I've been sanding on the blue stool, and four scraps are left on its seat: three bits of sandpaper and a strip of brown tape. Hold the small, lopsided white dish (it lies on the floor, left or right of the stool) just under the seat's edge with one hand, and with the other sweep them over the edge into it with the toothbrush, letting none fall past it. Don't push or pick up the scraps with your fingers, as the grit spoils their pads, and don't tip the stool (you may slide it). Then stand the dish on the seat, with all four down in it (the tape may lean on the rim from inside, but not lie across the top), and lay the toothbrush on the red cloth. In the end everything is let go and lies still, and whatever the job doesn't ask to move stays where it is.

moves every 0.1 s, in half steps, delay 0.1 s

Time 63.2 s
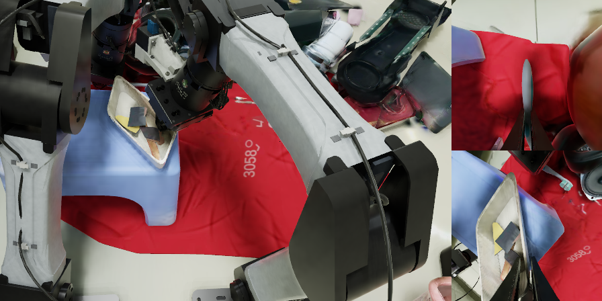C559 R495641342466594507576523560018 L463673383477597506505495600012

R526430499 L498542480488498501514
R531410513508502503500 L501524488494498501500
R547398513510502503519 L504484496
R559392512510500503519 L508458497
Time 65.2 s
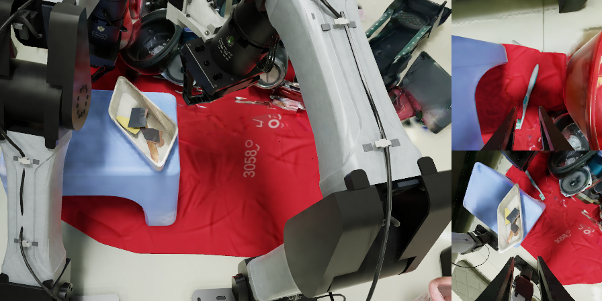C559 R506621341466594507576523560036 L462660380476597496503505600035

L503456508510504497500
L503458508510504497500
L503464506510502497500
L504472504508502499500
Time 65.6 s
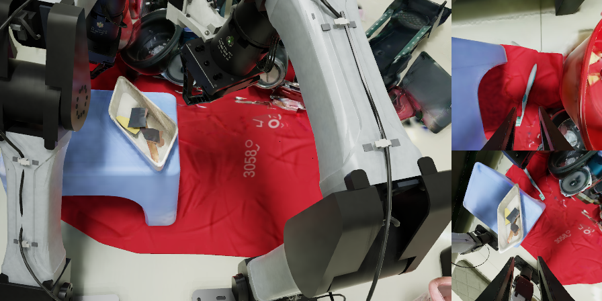C559 R506621341466594507576523560036 L462657380476597498504503600035

L502486502
hold
hold
hold
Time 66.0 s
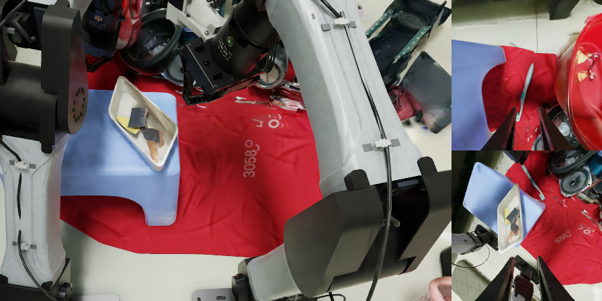C559 R506621341466594507576523560036 L462654381477597501504500600035

hold
hold
hold
hold
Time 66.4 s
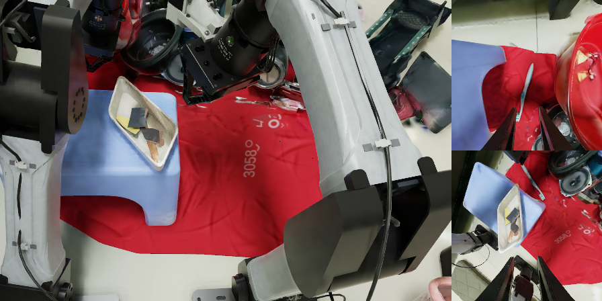C559 R506621341466594507576523560036 L462654381477597501504500600035

hold
hold
hold
hold
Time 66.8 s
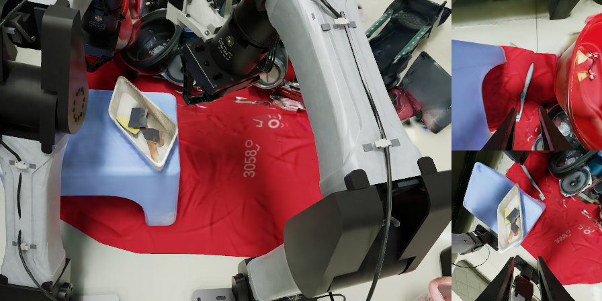C559 R506621341466594507576523560036 L462654381477597501504500600035

hold
hold
hold
hold
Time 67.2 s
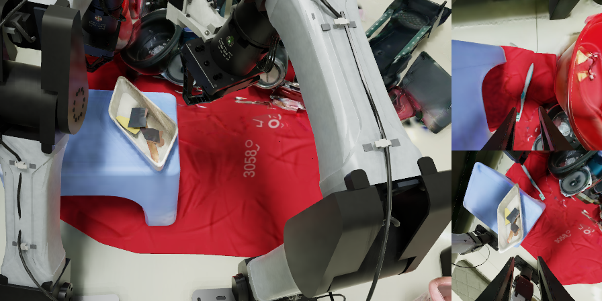C559 R506621341466594507576523560036 L462654381477597501504500600035

done
